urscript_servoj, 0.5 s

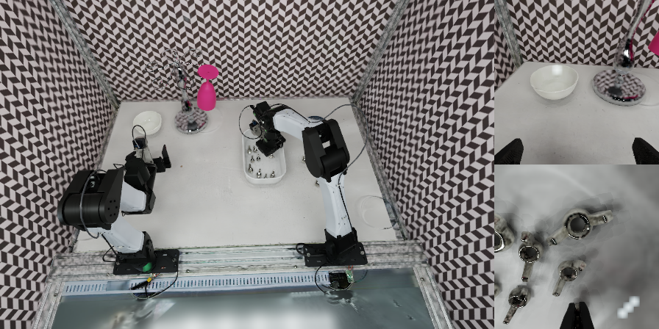R joints 25 128 98 -53 4 -11, 413 -124 26, 12 -1 -99, 58 -81 8, 5. L joints 0 91 13 68 -3 -2, 372 317 122, 98 6 -19, 7 -100 3, 91. Camera -184 -2 891, 53 -3 -85, -4 -100 1
servoj([0.4357, 2.2351, 1.7087, -0.9272, 0.0685, -0.1941]) # right
rq_move(241) # right
servoj([0.0001, 1.5869, 0.2301, 1.1837, -0.0601, -0.0324]) # left
rq_move(0) # left

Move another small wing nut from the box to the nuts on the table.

servoj([0.3944, 2.0923, 1.8889, -1.2570, 0.0513, -0.0928]) # right
rq_move(255) # right
